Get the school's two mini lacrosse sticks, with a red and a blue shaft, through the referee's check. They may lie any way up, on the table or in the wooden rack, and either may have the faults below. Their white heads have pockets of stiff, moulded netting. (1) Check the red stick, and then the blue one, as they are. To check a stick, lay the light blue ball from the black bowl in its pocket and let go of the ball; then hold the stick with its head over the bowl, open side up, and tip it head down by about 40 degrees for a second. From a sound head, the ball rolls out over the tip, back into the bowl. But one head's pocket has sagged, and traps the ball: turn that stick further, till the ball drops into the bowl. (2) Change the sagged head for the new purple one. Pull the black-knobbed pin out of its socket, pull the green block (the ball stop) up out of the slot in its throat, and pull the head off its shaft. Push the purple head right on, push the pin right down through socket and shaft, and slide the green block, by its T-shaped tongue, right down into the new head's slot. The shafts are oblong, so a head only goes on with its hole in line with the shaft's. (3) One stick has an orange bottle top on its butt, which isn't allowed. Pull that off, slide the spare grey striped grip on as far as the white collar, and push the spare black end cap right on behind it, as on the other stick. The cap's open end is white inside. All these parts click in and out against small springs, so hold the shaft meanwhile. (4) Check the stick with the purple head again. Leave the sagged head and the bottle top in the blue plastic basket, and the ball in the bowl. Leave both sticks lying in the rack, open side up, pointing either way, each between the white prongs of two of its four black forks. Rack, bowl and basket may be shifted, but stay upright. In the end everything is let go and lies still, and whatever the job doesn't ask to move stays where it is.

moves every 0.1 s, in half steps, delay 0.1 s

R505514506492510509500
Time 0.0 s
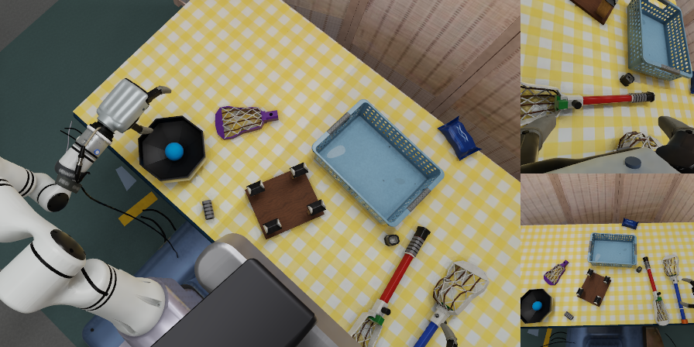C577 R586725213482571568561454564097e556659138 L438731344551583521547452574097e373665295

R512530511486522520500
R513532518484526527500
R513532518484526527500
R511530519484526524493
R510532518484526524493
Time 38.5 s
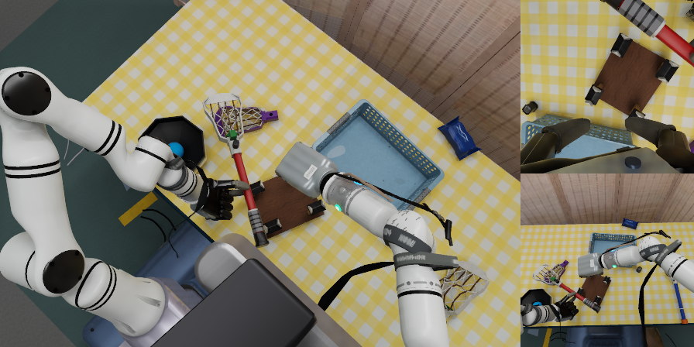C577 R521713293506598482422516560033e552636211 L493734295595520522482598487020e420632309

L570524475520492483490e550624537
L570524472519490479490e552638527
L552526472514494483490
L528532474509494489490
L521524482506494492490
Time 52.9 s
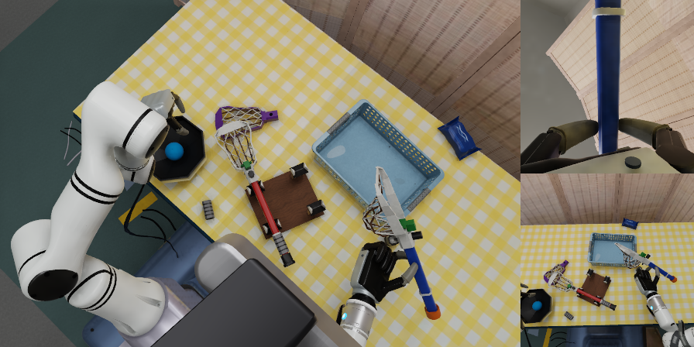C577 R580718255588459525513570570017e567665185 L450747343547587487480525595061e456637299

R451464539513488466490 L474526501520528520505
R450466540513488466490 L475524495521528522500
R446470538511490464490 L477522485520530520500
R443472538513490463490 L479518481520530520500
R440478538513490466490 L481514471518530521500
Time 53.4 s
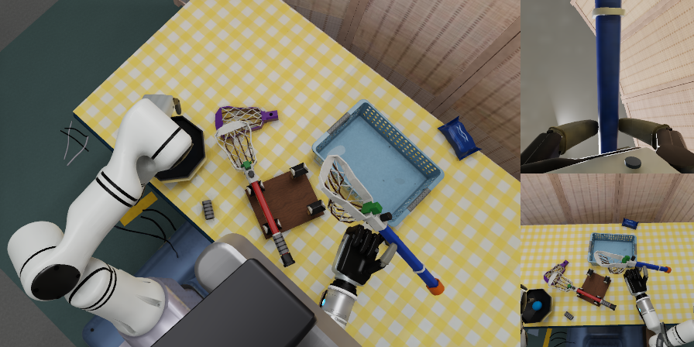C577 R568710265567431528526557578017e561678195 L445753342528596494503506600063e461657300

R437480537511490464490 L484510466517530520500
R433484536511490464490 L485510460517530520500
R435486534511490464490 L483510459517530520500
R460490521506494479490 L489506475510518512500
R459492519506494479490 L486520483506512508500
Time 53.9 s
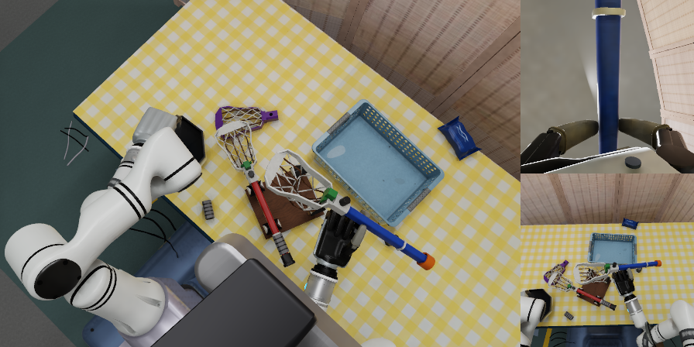C577 R553706274541413526534541584017e553688204 L442755333512599502529495596063e462678295

R448490526509492471490 L484534485508512509500
R457494521507492478490 L486530483504508507500e477538501
R463494515507494481490 L495510497e482510510
R462494517506496479490 L498498504
R459492519506494479490
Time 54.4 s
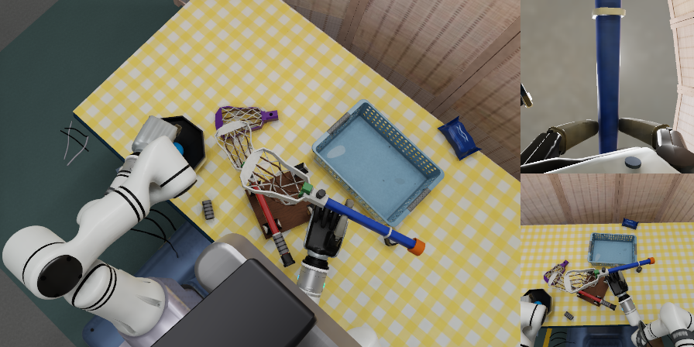C577 R543705279522405523537530588017e547692208 L440760330507600505536493593063e458686294

R472494513504496486490
R478496511504498489490
R479496510504498489490
R481496508504496489490
R484496506504496492490
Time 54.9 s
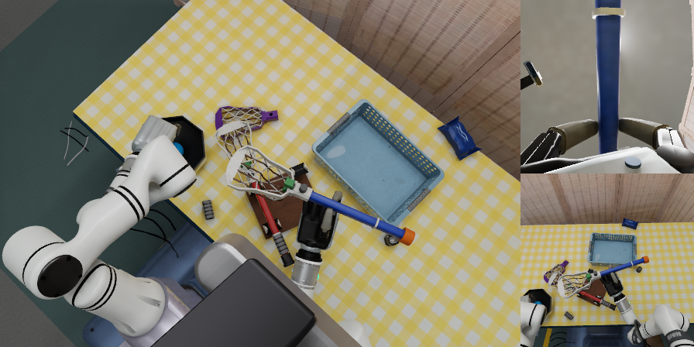C577 R536704282510403521537523590017e543694211 L440760330507600505536493593063e458686294

R485498507502498493490
R485496507502498493490
R487496506504498492490
R490496503502500493490 Le492498509
R493498501 Le492498509
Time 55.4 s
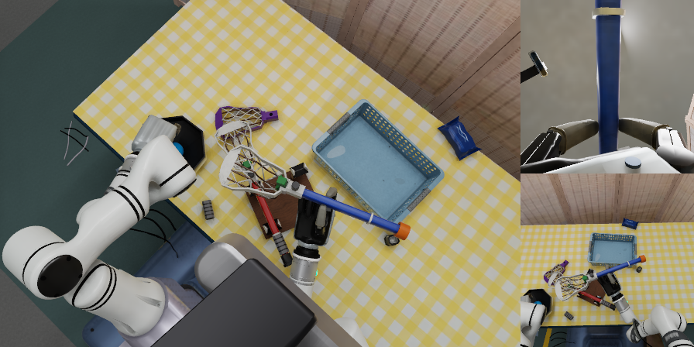C577 R533704283503402520537519591017e541695212 L440760330507600505536493593063e458686295

Re502504493
Re504504492
hold
hold
hold
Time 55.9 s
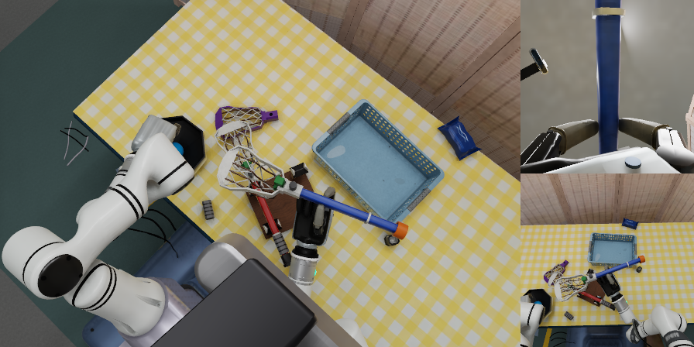C577 R532704283503402520537519591017e542695211 L440760330507600505535493593063e457685295

L503516500
L501530502
L499528498
L497522500
L500520500
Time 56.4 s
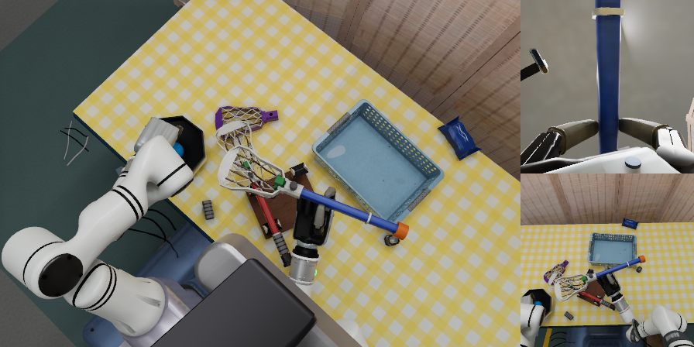C577 R532704283503402519537519591017e542695211 L440764330507600505536492593063e456687295

L500520500e484506509
L498518501e482504513
L500510503
L500510500
L500514500
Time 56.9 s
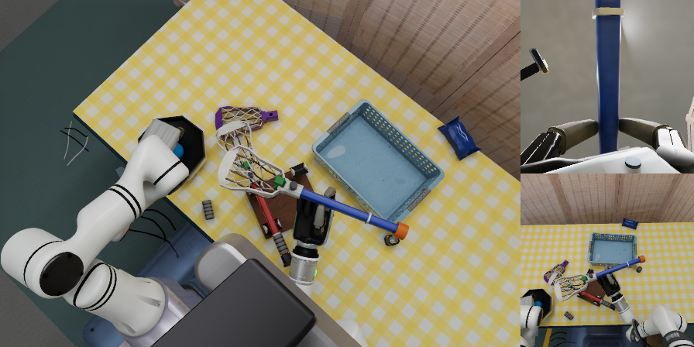C577 R532704283503402519537519591017e542695211 L441768331507600505536492593063e454689296

L500516500
L499510498500500500460e488502508
L499504498500500500460e489500509
L501500502499500498460
L500498503500500500465
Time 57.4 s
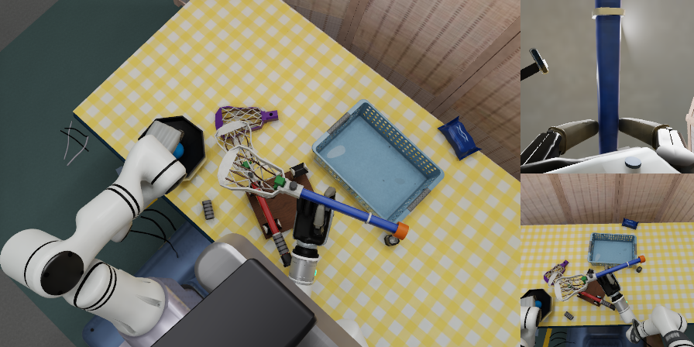C577 R532704283503402519537519591017e542695211 L441770330507600505536493593039e453689297

L498500501500500500465
L498500501500500500465
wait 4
L500470500
L500440500
L524414506504510499490
L543408508506518498490
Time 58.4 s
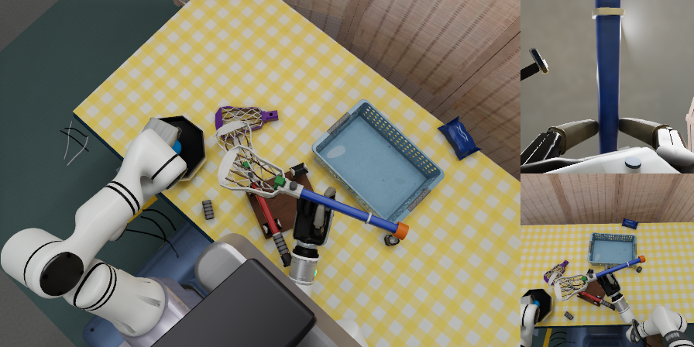C577 R532704283503402519537519591017e542695211 L440763330507600504536493593039e454685298

L560428512509524495490
L565452515509528495490
L559470510507526496490
L560470512509526495490
L567472511509528495490
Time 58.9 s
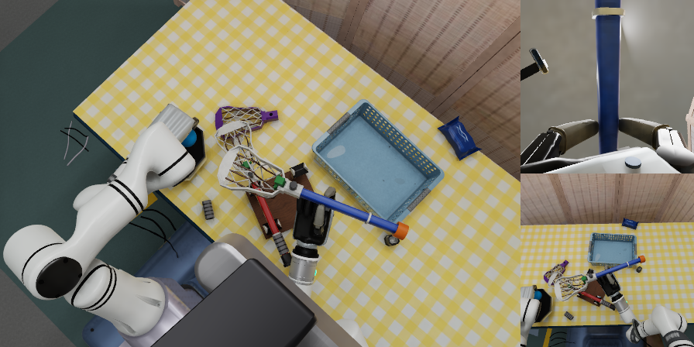C577 R532704283503402519537519591017e542695211 L454749333512599509554486583039e459677298

L557476509509524495490
L555472506509524495490
L562468505509528495490
L556472505509524495490
L558464503510526494490
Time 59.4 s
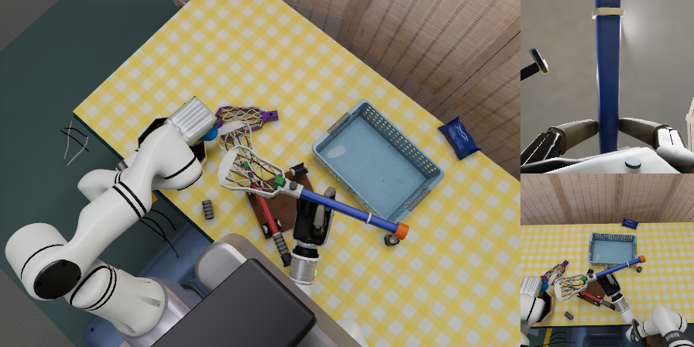C577 R532704283503402519537519591017e542695211 L468742335518598512570478568039e463674295

L568454500512532492490
L577442495515538490490
L574440492515536490490
L568438487515536490490e502472506
L564436485517536489490e498470510
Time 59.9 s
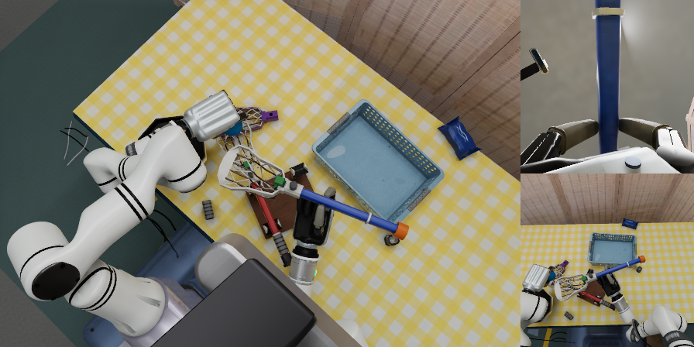C577 R532704283503402519537519591017e542695211 L485730334529594516584467544039e465670294

L557436481515536487490
L553438476514534488490
L548438473515534490490
L545436470515534487490
L537438463512534487490e460436534
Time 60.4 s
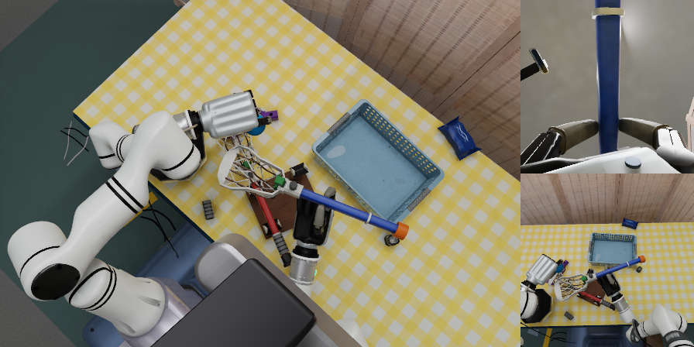C577 R532704283503402519537519591017e542695211 L498715329542589519589455511039e463661298

L530440461514534488490
L522444461512534487490
L518448459515534487490
L508450457514534488490
L504452455514534488490
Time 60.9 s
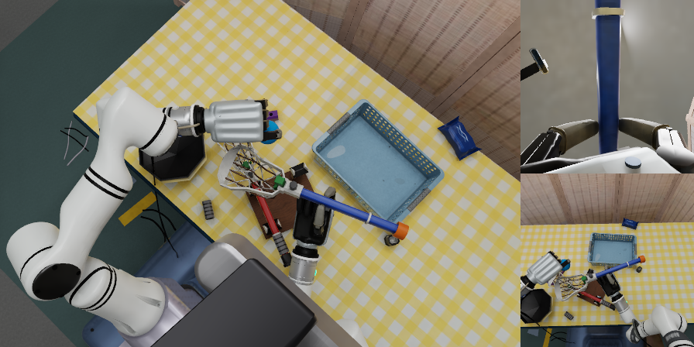C577 R532704283503402519537519591017e542695211 L504702319556581515582447479039e455649304

L497458453514534488490
L494460450515534490490
L489464449515534490490
L484466448515534487490e462476511
L482472447514534488490
